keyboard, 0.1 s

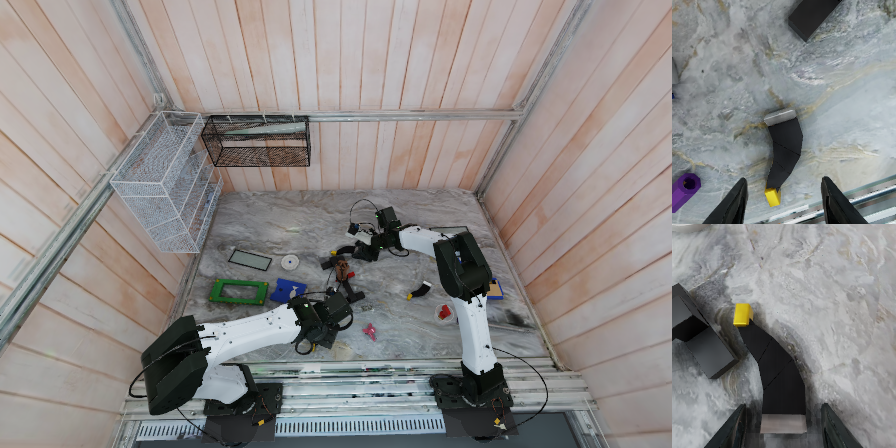R 72 866 579, -66 72 21, 29 -1 96, 51. L -46 824 269, 8 97 24, 93 2 -38, 52. Camera 880, 0 78 63, 100 0 0

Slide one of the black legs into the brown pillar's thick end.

R> x3 L> x1
